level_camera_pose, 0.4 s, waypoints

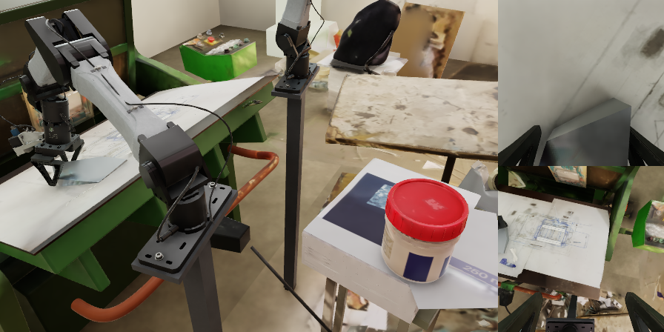R -126 144 1191, -44 88 18, 35 -1 94, 92. L -493 566 799, -17 97 -17, 2 17 98, 91. Camera 559, -2 58 82, 100 4 0
R468536548456588518535499594092 L377642450483597483502517598091

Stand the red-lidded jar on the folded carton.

L378643449484597484502517599092
